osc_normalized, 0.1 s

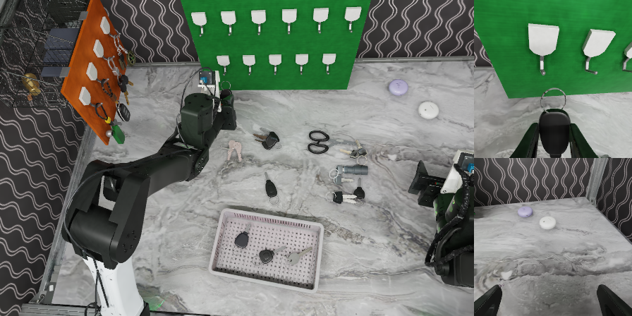R 364 -343 88, 93 -16 -33, -18 -98 -4, 90. L 536 151 122, 90 -19 -39, -15 -98 14, 29. Camera -3 -1 868, 44 13 -89, 7 -99 -11

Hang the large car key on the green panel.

[0.000, 0.000, 0.000, 0.000, 0.000, 0.000, -1.00, 0.001, 0.000, 0.002, 0.000, 0.000, 0.000, 0.45]
